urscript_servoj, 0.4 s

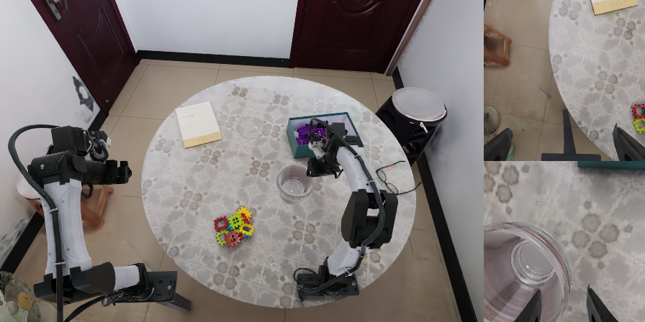R joints -4 100 84 -63 -11 -14, 365 -301 144, 21 19 -96, 21 -97 -15, 40. L joints 13 77 99 -85 7 10, 271 356 319, 47 -1 -88, 3 -100 3, 92. Camera -136 -34 980, 56 0 -83, -2 -100 -2
servoj([-0.0721, 1.7460, 1.4651, -1.0973, -0.1968, -0.2398]) # right
rq_move(144) # right
servoj([0.2333, 1.3455, 1.7343, -1.4888, 0.1293, 0.1802]) # left
rq_move(0) # left

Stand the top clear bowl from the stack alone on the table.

servoj([-0.0739, 1.7287, 1.4257, -1.0704, -0.1965, -0.2393]) # right
rq_move(145) # right
